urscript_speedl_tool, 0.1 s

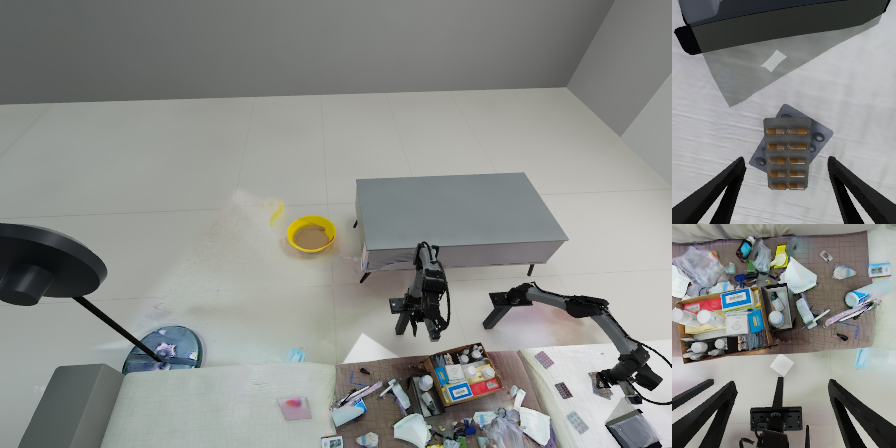R 370 1291 509, 3 88 -47, -100 1 -5, 93. L 1222 1565 381, 4 98 -18, -99 1 -16, 83. Camera 1601, 0 76 65, 100 0 0

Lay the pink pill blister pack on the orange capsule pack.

speedl(in_tool([0.000, 0.000, 0.000, 0.00, 0.00, 0.00]), a=5) # right
rq_move(0) # right
speedl(in_tool([-0.081, 0.087, -0.047, -0.01, -0.07, -0.14]), a=5) # left
rq_move(0) # left
